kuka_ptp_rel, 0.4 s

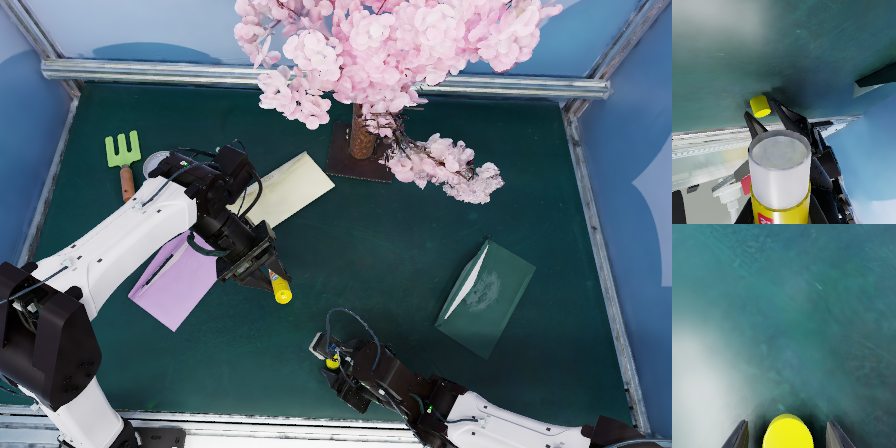R joints 60 76 16 15 -1 -2, 150 -41 23, 35 62 -70, 87 -49 0, 44. L joints -25 110 88 -75 45 -52, 256 56 139, -37 -61 -70, 57 -75 35, 24. Camera 41 -32 843, 42 0 -91, 4 -100 2

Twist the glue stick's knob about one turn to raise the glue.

R: PTP_REL {A1 -0.13, A2 -9.44, A3 8.09, A4 -17.55, A5 0.10, A6 -3.05}
R: GRIP(44.5)
L: PTP_REL {A1 -0.23, A2 0.11, A3 0.27, A4 0.11, A5 -0.37, A6 -14.17}
L: GRIP(0.0)
